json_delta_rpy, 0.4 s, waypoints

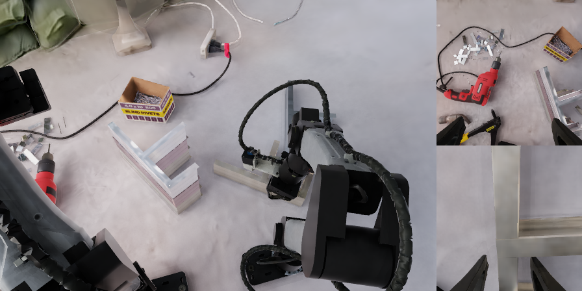R 165 -197 34, 13 17 -98, 77 -64 -1, 49. L 254 265 362, 54 13 -83, 22 -98 -1, 93. Camera -123 31 712, 55 -15 -82, -26 -96 0

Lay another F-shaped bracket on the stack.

{"right": {"position": {"x": 0.5, "y": 2.2, "z": -4.6}, "rotation": {"roll": -0.2, "pitch": 0.0, "yaw": -0.5}, "grip": 0.54}, "left": {"position": {"x": 0.1, "y": -0.1, "z": 0.1}, "rotation": {"roll": 0.0, "pitch": 0.0, "yaw": 0.1}}}
